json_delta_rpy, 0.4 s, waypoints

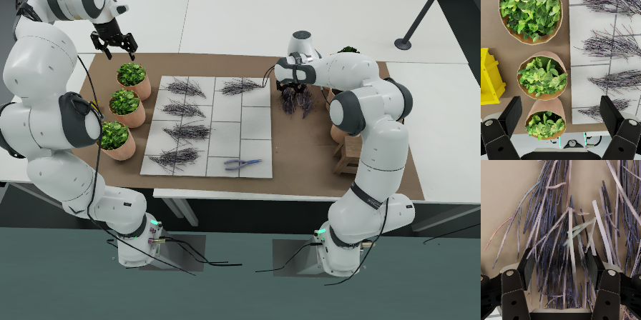R 650 -222 11, 0 0 -100, -15 -99 0, 58. L 541 461 310, -6 0 -100, -5 -100 1, 87. Camera -239 -29 1036, 45 2 -89, 5 -100 0

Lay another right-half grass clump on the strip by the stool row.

{"right": {"position": {"x": 1.4, "y": 1.8, "z": 1.0}, "rotation": {"roll": 0.3, "pitch": 0.2, "yaw": 0.8}, "grip": 0.20}, "left": {"position": {"x": 0.0, "y": -0.1, "z": 0.0}}}
